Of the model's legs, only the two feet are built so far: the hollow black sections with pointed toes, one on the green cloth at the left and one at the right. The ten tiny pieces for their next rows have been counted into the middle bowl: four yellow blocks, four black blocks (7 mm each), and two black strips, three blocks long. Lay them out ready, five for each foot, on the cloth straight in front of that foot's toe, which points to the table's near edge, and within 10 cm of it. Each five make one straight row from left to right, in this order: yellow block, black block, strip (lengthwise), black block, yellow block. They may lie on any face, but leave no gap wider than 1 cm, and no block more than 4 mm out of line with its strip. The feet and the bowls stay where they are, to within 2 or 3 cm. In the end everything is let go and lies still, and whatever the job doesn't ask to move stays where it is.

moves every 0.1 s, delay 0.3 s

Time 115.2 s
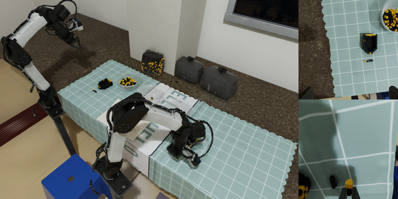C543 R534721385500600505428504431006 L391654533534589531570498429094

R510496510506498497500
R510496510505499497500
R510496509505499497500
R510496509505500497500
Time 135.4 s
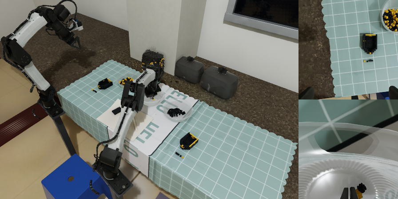C543 R503727497495598521590495543003 L391654533534589531570498429094

R500501499499500500520
R500501498499500500512
R500501498
R499501498
R499501497
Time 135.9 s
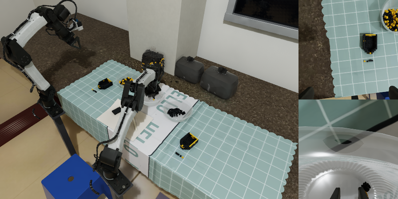C543 R503727497495597522590495543022 L391654533534589531570498429094

R500501497
R500501497
R499501497
R499501497
R499501497
R500501497
R500501497
R499501497
R499501497
R499501497
R500501497
R499502497
R499501497
R499501497
R500501497
R500501497
R500501497
R499501497
R499501497
R500501497
R500501497
R499501497
R499501497
R499501497
R500501497
R500492499500500500500
R501484500502500499500
R502470503505504498500
R502456505508509498500
R501455499506521500500
R501455495505533503500
R502465491503540504500
R503475487500544504500
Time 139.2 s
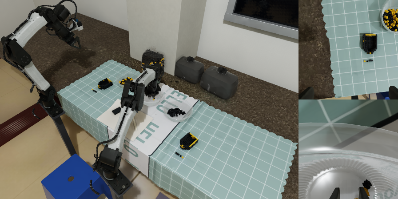C543 R503725497496597522592495540023 L391654533534589531570498429094

R504484485497546504500
R504487486496547503500
R505487490498548501500
R505486493499549499500
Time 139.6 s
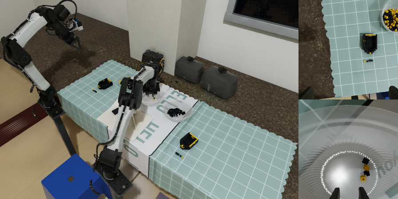C543 R502720492497598522600501508023 L391654533534589531570498429094

R505484499502547498500
R507482506505544496500
R508483510507539495500
R509483513508534494500
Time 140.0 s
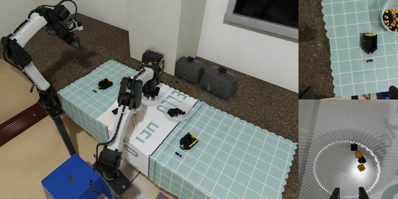C543 R502723489501599516594505465023 L391654533534589531570498429094

R510484513508528494500
R511486513508524494500
R510486510506517494500
R509487508505512494500
